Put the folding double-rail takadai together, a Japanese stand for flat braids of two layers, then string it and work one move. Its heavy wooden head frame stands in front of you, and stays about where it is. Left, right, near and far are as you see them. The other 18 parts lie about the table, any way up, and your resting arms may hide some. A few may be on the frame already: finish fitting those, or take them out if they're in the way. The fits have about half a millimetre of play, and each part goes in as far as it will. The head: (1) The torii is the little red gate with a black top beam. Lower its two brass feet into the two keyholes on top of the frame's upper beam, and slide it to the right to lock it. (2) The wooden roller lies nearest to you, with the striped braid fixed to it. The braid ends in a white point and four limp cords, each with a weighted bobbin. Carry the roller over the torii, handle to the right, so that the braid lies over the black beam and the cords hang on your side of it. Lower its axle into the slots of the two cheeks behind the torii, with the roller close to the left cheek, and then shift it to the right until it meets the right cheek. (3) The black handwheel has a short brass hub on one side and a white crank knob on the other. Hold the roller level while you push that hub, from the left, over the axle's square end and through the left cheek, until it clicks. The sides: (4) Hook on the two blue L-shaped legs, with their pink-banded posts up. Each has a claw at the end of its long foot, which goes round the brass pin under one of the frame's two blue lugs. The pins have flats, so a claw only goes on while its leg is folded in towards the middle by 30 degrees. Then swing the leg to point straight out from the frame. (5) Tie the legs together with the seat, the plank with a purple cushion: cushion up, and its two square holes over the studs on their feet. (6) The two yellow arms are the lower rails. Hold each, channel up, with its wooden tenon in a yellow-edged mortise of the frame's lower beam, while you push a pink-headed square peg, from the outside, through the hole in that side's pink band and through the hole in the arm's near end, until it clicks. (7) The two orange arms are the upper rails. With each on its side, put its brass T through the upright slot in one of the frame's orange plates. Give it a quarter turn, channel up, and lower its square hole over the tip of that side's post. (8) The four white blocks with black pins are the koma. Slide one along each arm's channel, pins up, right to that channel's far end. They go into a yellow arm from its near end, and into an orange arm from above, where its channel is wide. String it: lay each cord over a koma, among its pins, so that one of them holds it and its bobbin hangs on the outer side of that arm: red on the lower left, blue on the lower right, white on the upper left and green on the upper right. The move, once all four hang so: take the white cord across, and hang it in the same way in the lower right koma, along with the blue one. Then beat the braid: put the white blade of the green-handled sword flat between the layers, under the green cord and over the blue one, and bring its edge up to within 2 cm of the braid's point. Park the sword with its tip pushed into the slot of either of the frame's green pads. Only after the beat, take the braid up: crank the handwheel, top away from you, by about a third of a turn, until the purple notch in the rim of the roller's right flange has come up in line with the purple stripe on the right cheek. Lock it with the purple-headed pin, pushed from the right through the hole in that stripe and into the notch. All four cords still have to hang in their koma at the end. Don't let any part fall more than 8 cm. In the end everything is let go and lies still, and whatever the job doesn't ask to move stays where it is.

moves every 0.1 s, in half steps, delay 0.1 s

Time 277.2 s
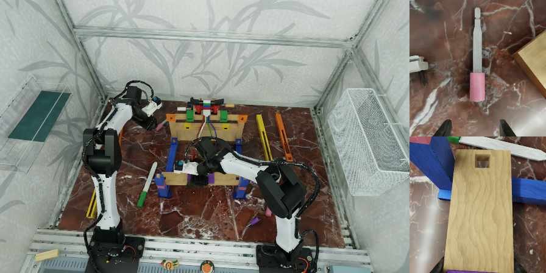C555 R482729357439579499498499600054 L439727427528589535580499440043

R503504497
R503504497
R503504497
R503504497
R503504497
R503504497
R503504497
R503504497
R503504497
R503504497
R503504497
R503504497
R503502497
R501502499
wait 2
R503504497
R503508497499500499490
R503512497
R503514497499500496490
R503518497
R501518496
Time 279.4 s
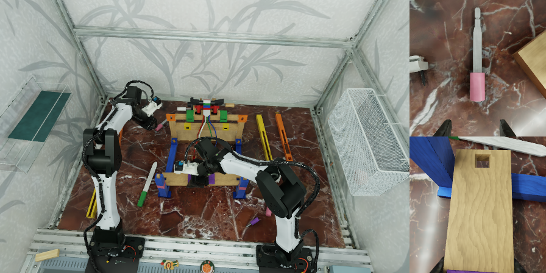C555 R483731356440580499499500600054 L439727427528589535580499440043

R501516496
R500516497
R501514499
R500510500
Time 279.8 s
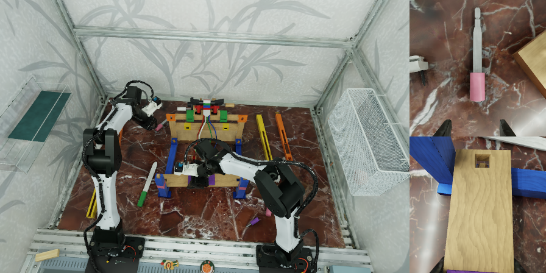C555 R483732356441581498499501600054 L439727427528589535580499440043

R499506501
R497504503
R500504503
R503504503
R507504501
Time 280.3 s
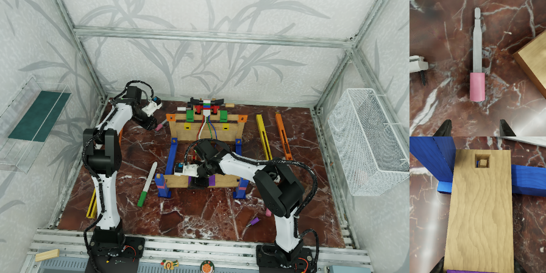C555 R483733356442581498499501600054 L439727427528589535580499440043

R510504501503500500490
R513504501
R514502500
R517502500
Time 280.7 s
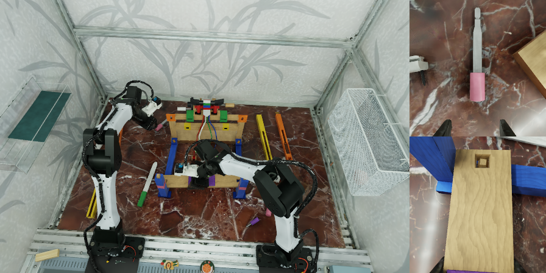C555 R483733356441581499499501600054 L439727427528589535580499440043

R518502499
R520502497
R518500496
R518500496
